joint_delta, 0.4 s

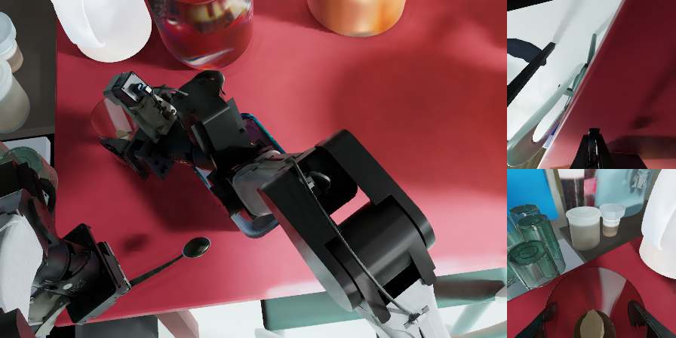R joints 31 133 74 40 -26 -7, 471 189 74, 51 81 -28, 84 -54 -3, 66. L joints 17 93 53 -53 18 -98, 254 202 48, 5 -31 -95, 91 41 -9, 9. Camera -4 -4 866, 43 2 -90, -11 -99 -8

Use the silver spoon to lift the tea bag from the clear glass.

R499469496484496500459 L503476524494497504491
